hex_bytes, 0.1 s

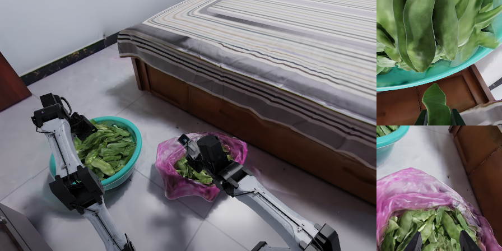R 14 622 430, -40 52 75, 68 -39 62, 41. L -408 620 538, 16 80 57, -74 -28 61, 26. Camera 890, 0 75 67, 100 0 0

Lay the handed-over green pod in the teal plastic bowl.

8008008008008008008E87FD8018037FB7FC7F7C0A
